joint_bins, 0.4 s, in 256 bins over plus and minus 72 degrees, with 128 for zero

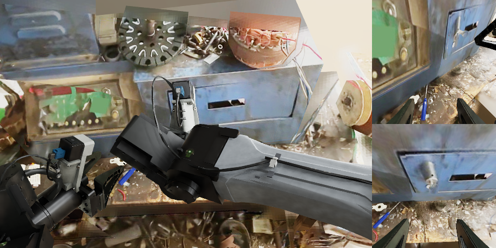R joints 45 86 69 -46 46 50, 324 -72 205, 73 -28 -62, -31 -95 7, 61. L joints -1 75 32 14 48 21, 334 98 173, 58 -75 -32, -79 -61 1, 57. Camera 3 -2 712, 56 -11 -82, -29 -95 -8

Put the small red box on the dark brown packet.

136 126 132 114 132 139 170 128 128 128 128 128 128 158
